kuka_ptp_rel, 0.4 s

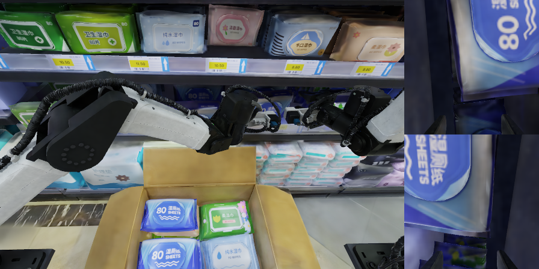R joints 3 114 29 75 -16 -94, 439 -332 86, 93 32 -16, 15 7 99, 50. L joints -61 152 111 28 -42 81, 424 -132 84, 94 -31 -17, -16 5 -99, 51. Camera -73 2 431, 72 -2 -70, -2 -100 1

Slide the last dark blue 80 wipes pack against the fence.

R: PTP_REL {A1 0.03, A2 2.88, A3 6.26, A4 -3.20, A5 -1.77, A6 -0.46}
R: GRIP(49.6)
L: PTP_REL {A1 2.26, A2 2.86, A3 5.57, A4 -1.79, A5 4.79, A6 1.20}
L: GRIP(49.9)
